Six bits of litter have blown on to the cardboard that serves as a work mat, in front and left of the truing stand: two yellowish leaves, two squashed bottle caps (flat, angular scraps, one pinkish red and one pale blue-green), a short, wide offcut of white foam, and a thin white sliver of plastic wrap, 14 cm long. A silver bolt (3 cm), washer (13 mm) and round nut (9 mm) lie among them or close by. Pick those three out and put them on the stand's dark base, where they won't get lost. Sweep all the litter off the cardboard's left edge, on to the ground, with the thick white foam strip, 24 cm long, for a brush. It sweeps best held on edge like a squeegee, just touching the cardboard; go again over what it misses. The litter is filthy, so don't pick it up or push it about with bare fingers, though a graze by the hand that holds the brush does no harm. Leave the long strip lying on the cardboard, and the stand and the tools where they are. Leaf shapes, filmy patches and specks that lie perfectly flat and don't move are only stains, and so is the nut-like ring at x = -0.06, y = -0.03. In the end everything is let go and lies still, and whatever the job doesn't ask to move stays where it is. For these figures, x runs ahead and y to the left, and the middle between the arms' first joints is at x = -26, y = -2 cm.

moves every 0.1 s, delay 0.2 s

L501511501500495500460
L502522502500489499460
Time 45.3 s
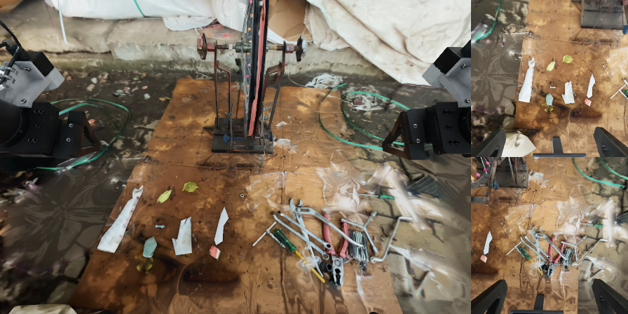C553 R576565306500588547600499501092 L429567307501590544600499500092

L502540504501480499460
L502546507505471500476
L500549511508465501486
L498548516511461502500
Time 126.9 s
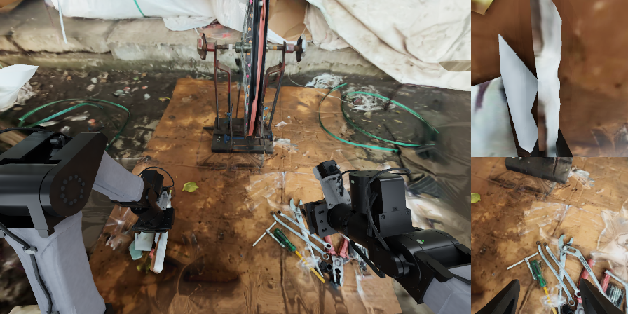C553 R550618304483576563597500526065 L440676306506600500600494503008

L446493496498505506500
L451493498498504506500
L452494500498504504500
L455497500498505502500
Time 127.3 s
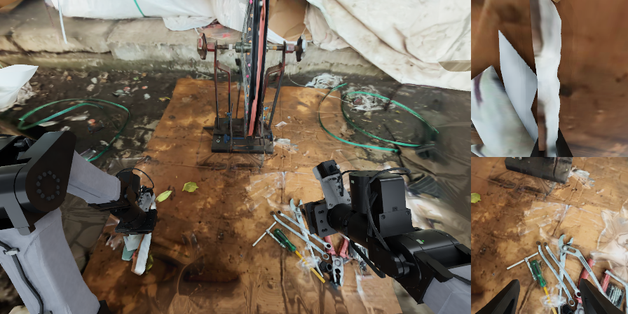C553 R550618304483576563597500526065 L426676305504600501600496503008

L461499499498505500500
L460500498498505500500
L460499499497505499500
L461499500498505499500
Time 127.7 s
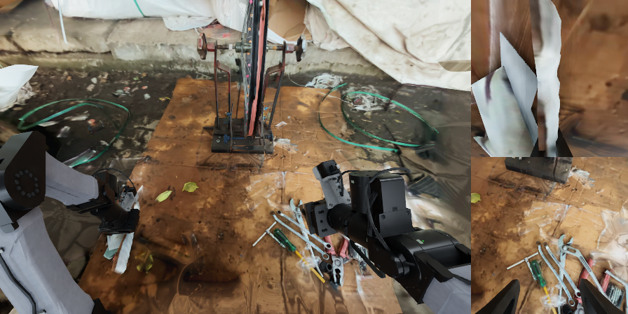C553 R550618304483576563597500526065 L412676306501600501600499504008

L456499500499504500500
L453499499499503501500
L455498500499503501500
L452498500499502502500
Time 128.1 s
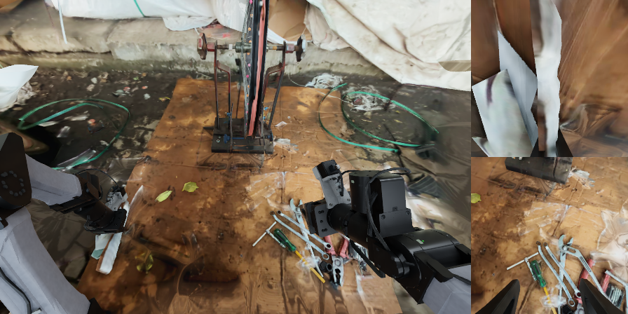C553 R550618304483576563597500526065 L402676306504600500600496501008

L452498500499502502500
L454499500500503502500
L465499499500503502500
L470499499500503503500
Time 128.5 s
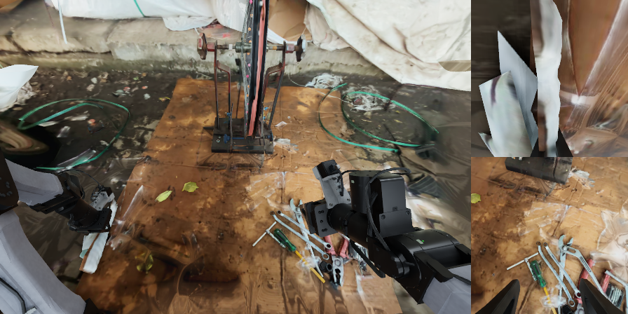C553 R550618304483576563597500526065 L390676306505600499600495502008

L472498500500503503500
L474497502500503502500
L476498501
L480498499
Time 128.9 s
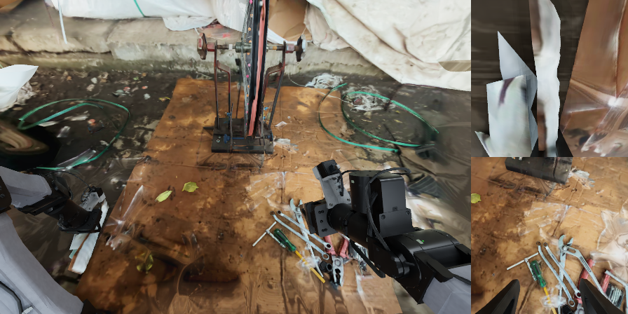C553 R550618304483576563597500526065 L382677306503600500600497501008

L482499499
L482499498
L482499499
L481499498
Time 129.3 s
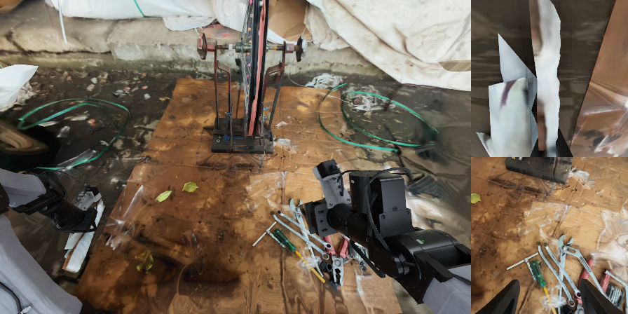C553 R550618304483576563597500526065 L378677307503600500600497500008

L483500498
L485500498
L488500498
L490500499
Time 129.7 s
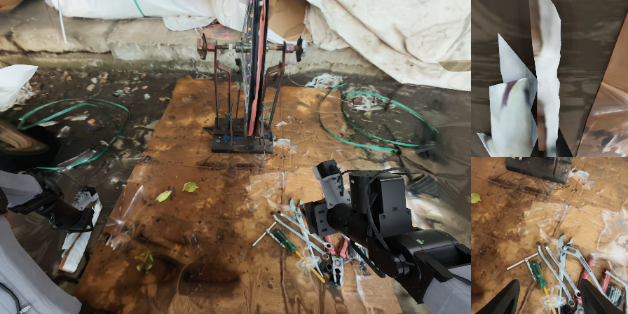C553 R550618304483576563597500526065 L376677307503600500600497499008

L490500499
L500500500500500500500
hold
hold
L499500498
L499500498
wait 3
L504486499
L507472499
L523451503
L537431508500500499500
L557433523
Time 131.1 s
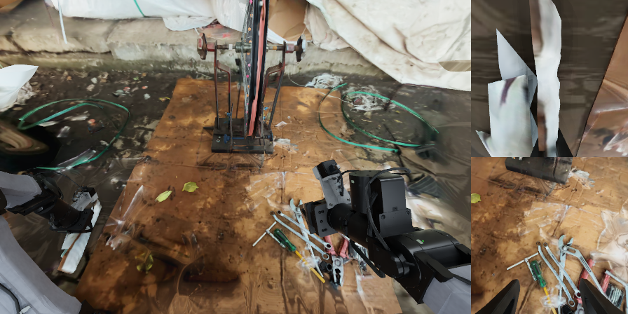C553 R550618304483576563597500526065 L376676306503600499600497500008

L571448532502499498500
L582472530499497496500
L585486527498495495500
L582487528499493495500
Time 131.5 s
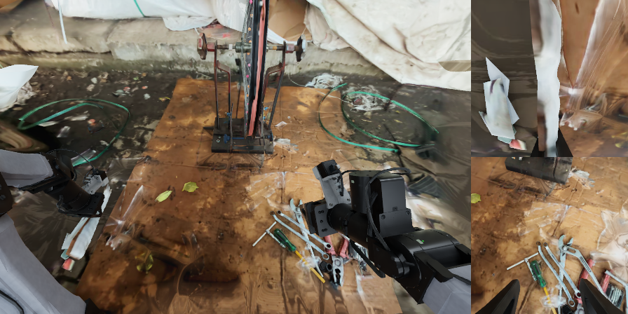C553 R550618304483576563597500526065 L392661315500600500600500494008

L580487531500492496500
L580487533500492495500
L580487537500492495500
L580491537499492495500
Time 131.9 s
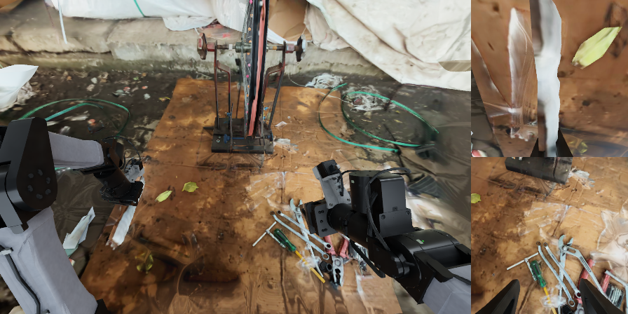C553 R550618304483576563597500526065 L419661324501600498600499493008

L582494533498492494500
L582494529497493494500
L582493529496493494500
L572499524496493494500
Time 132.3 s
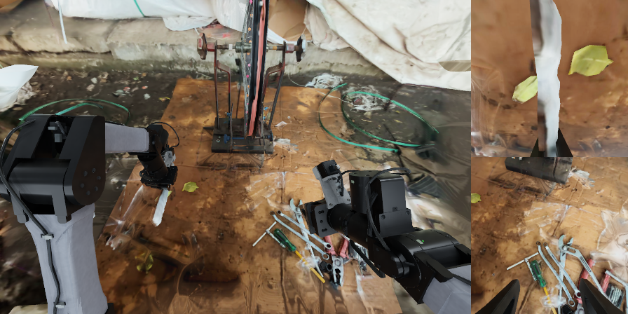C553 R550618304483576563597500526065 L444660338501600502600499493008

L562506518495493495500
L541518506494494496500
L527526500494495496500
L514525496494495497500
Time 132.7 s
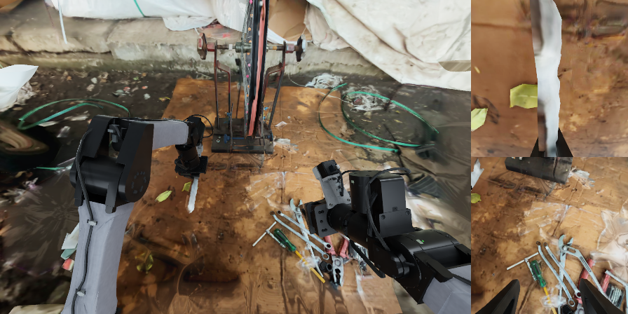C553 R550618304483576563597500526065 L467663349503600503600498494008

L509521499497496496500
L509512505500497496500
L510507508502498495500
L510504509502499495500
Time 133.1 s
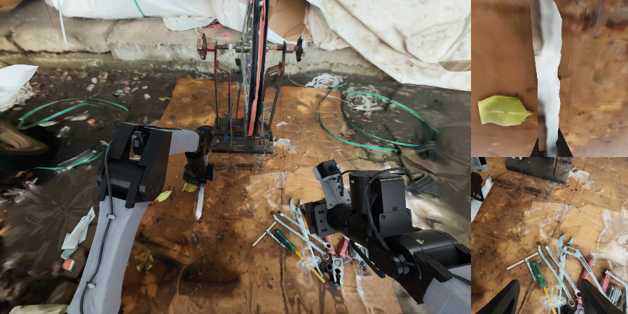C553 R550618304483576563597500526065 L469674347501600496600499498008

L509504508502499495500
L509503507501499495500
L509500507502499495500
L510500507502499495500
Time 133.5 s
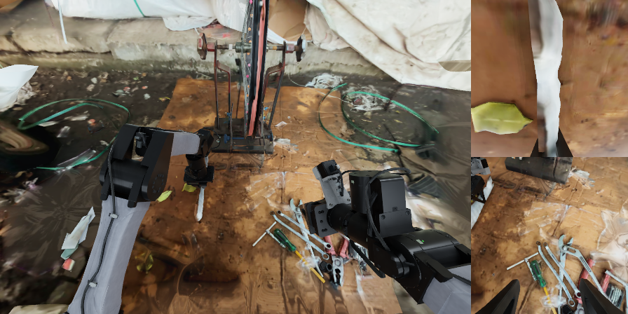C553 R550618304483576563597500526065 L469676347501600496600499498008

L510500507502499495500
L510500507502499495500
L509500507501499495500
L509500507502499495500
L509500507502499495500
L509500507502499495500
L509500507502499496500
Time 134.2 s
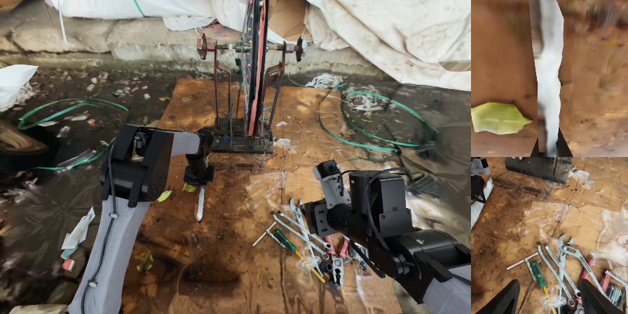C553 R550618304483576563597500526065 L469676347501600496600499499008

L494500507502500497500
L478500507502500498500
L472500507
L459500507502500502500
L446500507503500506500
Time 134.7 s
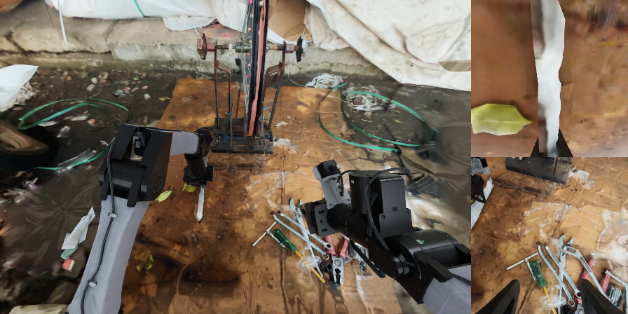C553 R550618304483576563597500526065 L469676347505600495600495499008

L440499507503500510500
L428499506504500513500
L421498504503501514500
L424498501502502514500
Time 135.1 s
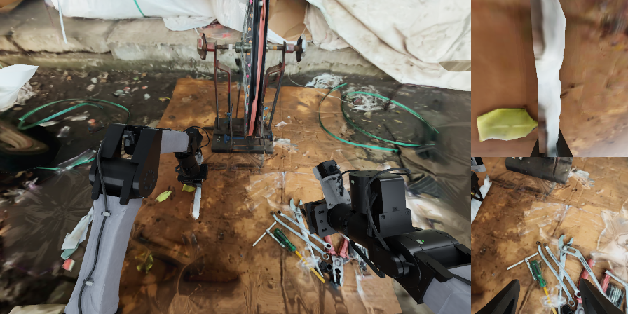C553 R550618304483576563597500526065 L465676348514599495599486500008

L423497500501502514500
L424497498501503514500
L429496496500503514500
L427496495500503514500
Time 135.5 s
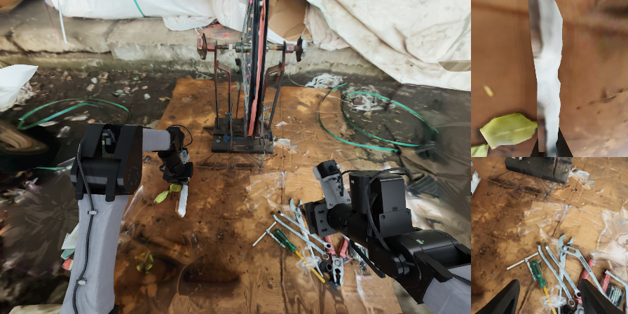C553 R550618304483576563597500526065 L451676350514599498599486502008

L425496495499503514500
L430495494499503514500
L428495495499503514500
L430496495498504513500
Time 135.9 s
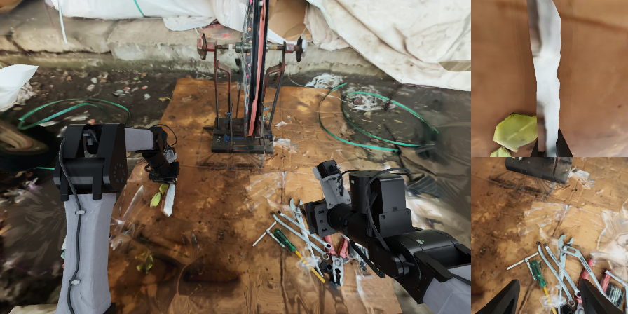C553 R550618304483576563597500526065 L438676351514599499599486502008

L439496496498505512500
L444499495497505509500
L448500491495505508500
L453501490495505507500
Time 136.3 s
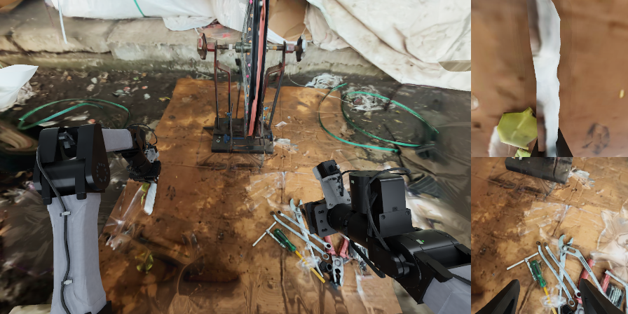C553 R550618304483576563597500526065 L420676353508600503600492504008

L449501489495505507500
L445501488494505506500
L448502488494504506500
L446502486494504506500
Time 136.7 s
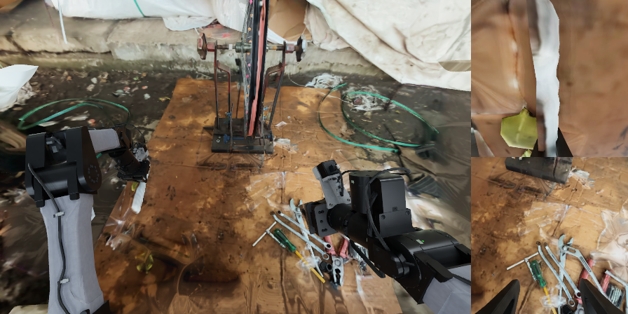C553 R550618304483576563597500526065 L409676354507600504600493503008

L449503484493504506500
L452503484493505506500
L463503483493504505500
L467503482493504505500
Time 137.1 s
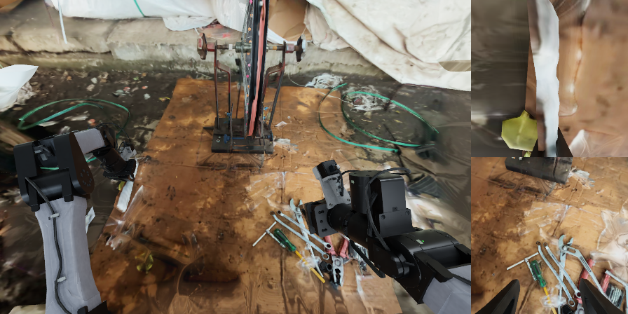C553 R550618304483576563597500526065 L396676355507600504600493503008

L469504482493504505500
L469504483493504505500
L471504482493503505500
L474503483493503505500
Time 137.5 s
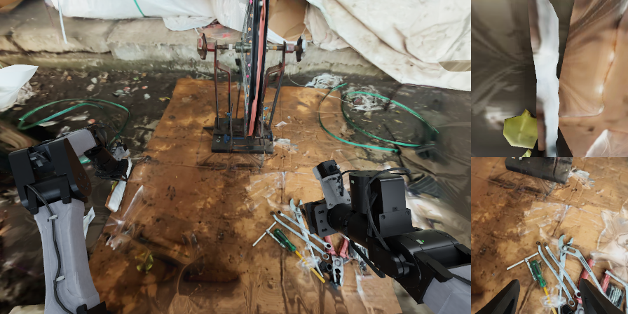C553 R550618304483576563597500526065 L389676355507600505600493501008

L480502483492503504500
L483502483492502503500
L484502482492502503500
L483502481492502503500
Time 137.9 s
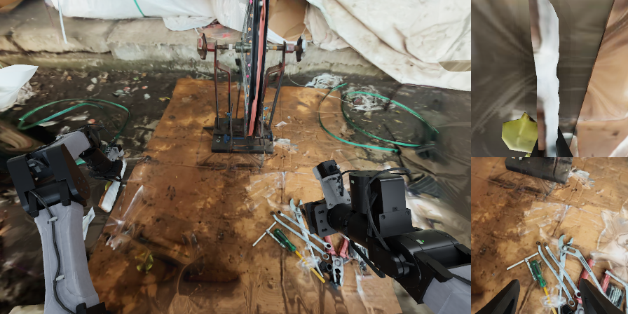C553 R550618304483576563597500526065 L383677356505600505600495501008

L484503481492502503500
L487503481492501503500
L489503480492501503500
L491504480492501503500
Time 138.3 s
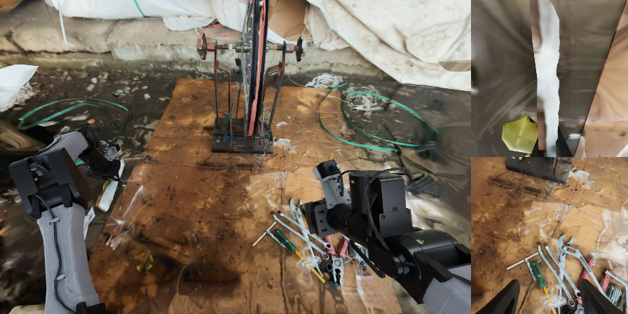C553 R550618304483576563597500526065 L381677356505600506600495500008

L491504480492501503500
L500500500500500500500
L500500500
hold
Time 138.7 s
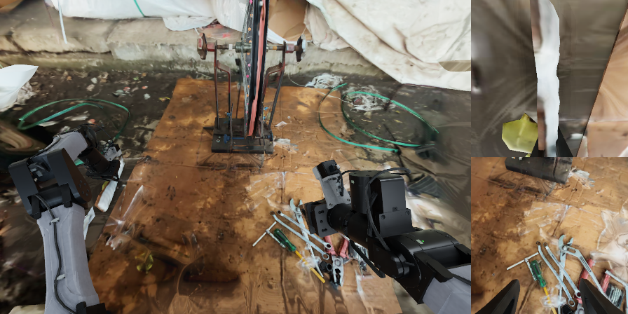C553 R550618304483576563597500526065 L381677356504600505600496499008

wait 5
L505488498499500496500
L511475495499500491500
L527457488498501481500
L544441481497501472500
L564439475498502466500
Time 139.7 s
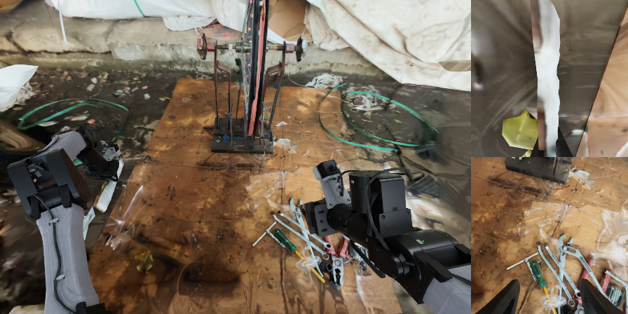C553 R550618304483576563597500526065 L381676355507600504600493500008

L579436471500503463500
L588443469501503463500
L588452475504502465500
L579465484506502468500
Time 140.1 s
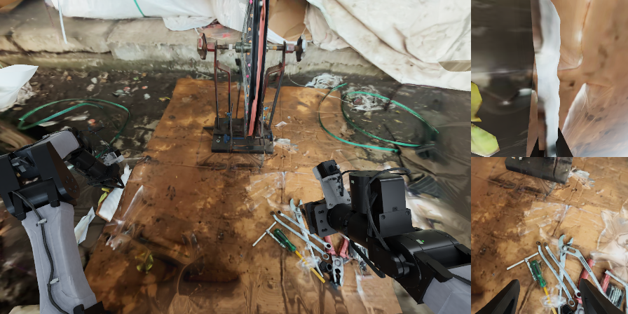C553 R550618304483576563597500526065 L396669342536593495593464504008

L570474492508502471500
L550485503511501479500
L536492508511500486500
L522496514512500492500
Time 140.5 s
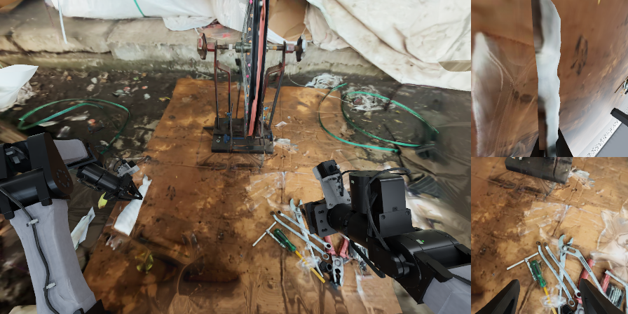C553 R550618304483576563597500526065 L418668330562578491579439508008

L515499517511501495500
L512499515509501496500
L512501511506501495500
L513502507504501494500
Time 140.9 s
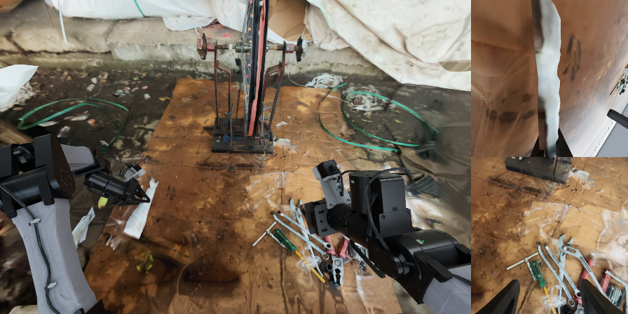C553 R550618304483576563597500526065 L422671330566575496575435505008

L514501505503501494500
L513495506503501495500
L512493507503501496500
L512493506503501496500
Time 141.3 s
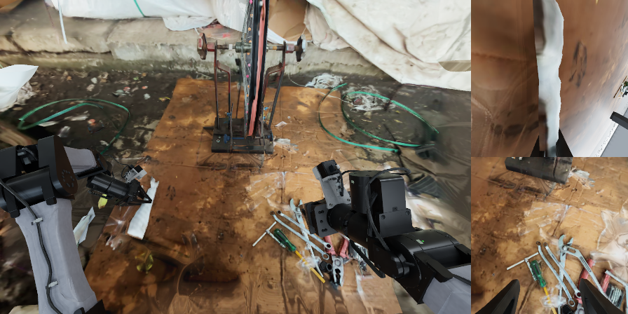C553 R550618304483576563597500526065 L422674331566575497575434504008

L512492505502501495500
L513492504502501495500
L513491504501501495500
L512492503501501495500
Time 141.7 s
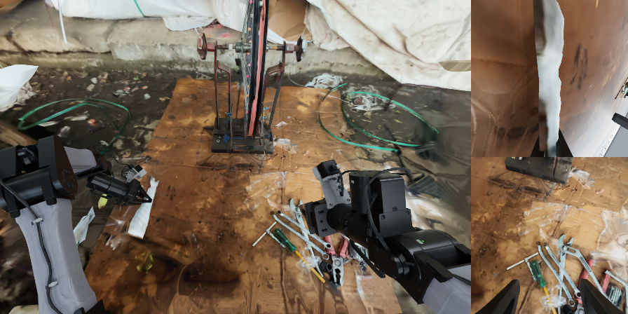C553 R550618304483576563597500526065 L422675332566575498575434503008

L508493502501501496500
L504494500
L501495499
L500496499
